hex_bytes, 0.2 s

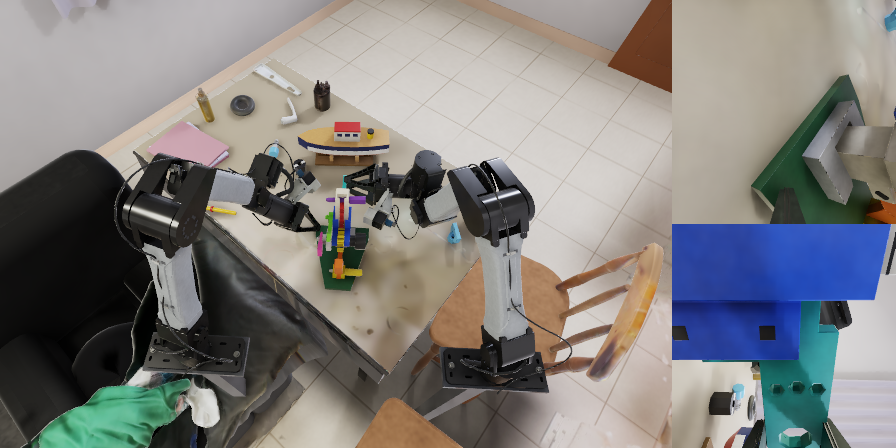R 27 741 572, -100 0 7, -1 -100 -4, 32. L -54 833 508, 77 64 -4, 53 -66 -53, 0. Camera 857, 0 85 53, 100 1 0

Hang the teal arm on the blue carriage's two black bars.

7FF80A7FF8057FE807FFF800800800800800800FFF
